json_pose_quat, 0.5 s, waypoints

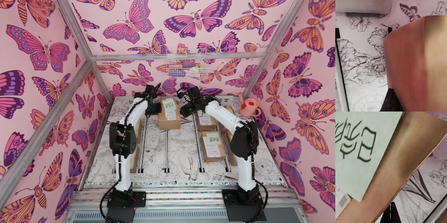R 458 -6 170, 34 49 -81, 65 -74 -17, 0. L 478 144 145, 29 -29 -91, -9 -96 28, 0. Camera -98 80 887, 62 0 -78, -1 -100 -1
{"right": {"position": [0.458, -0.006, 0.170], "rotation": [0.184, -0.898, -0.311, -0.251], "gripper": 0.000}, "left": {"position": [0.478, 0.144, 0.145], "rotation": [0.146, 0.977, -0.025, 0.155], "gripper": 0.000}}

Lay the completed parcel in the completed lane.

{"right": {"position": [0.456, 0.086, 0.186], "rotation": [0.242, -0.858, -0.333, -0.308]}, "left": {"position": [0.468, 0.178, 0.156], "rotation": [0.187, 0.966, -0.051, 0.172]}}
